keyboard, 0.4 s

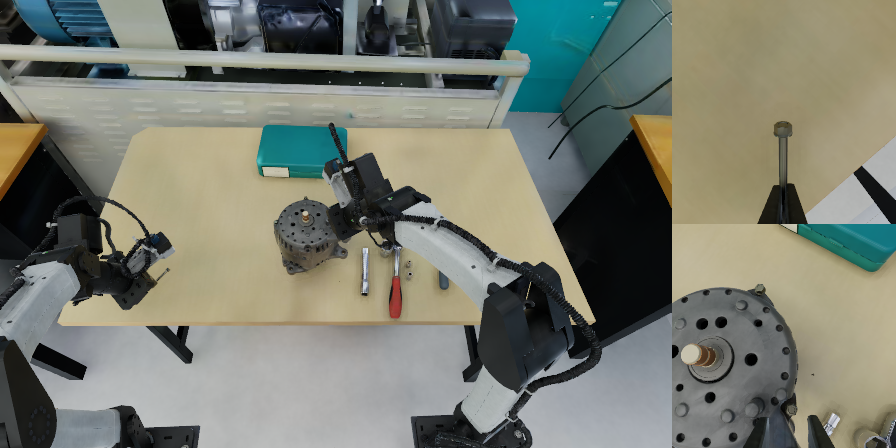R 22 677 489, -34 79 52, 84 1 54, 23. L -375 757 369, 22 90 36, 72 10 -69, 3. Camera 844, 2 82 57, 100 -2 0

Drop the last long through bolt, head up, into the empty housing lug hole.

R> a3 r11 s8 q1 j1 z9 L> d112 r33 w19 i9 e15 l21 x3
